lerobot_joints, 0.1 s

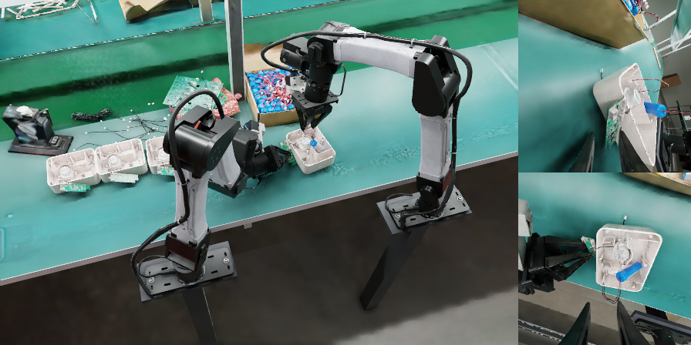R joints 39 108 95 -78 -11 25, 251 -62 135, -14 15 -98, 23 -96 -18, 27. L joints -42 107 24 55 22 -47, 248 0 26, 36 -82 -44, -33 -55 77, 24. Camera -443 269 1004, 55 -16 -82, -27 -96 0
{"right_j1.pos": 38.8, "right_j2.pos": 108.0, "right_j3.pos": 95.2, "right_j4.pos": -78.2, "right_j5.pos": -11.2, "right_j6.pos": 25.4, "right_grip.pos": 29, "left_j1.pos": -42.2, "left_j2.pos": 107.1, "left_j3.pos": 24.2, "left_j4.pos": 54.7, "left_j5.pos": 21.9, "left_j6.pos": -47.5, "left_grip.pos": 26}

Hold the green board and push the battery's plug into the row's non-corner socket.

{"right_j1.pos": 40.9, "right_j2.pos": 109.8, "right_j3.pos": 98.8, "right_j4.pos": -80.2, "right_j5.pos": -7.1, "right_j6.pos": 13.5, "right_grip.pos": 24, "left_j1.pos": -42.2, "left_j2.pos": 107.0, "left_j3.pos": 24.9, "left_j4.pos": 55.2, "left_j5.pos": 21.8, "left_j6.pos": -48.4, "left_grip.pos": 26}
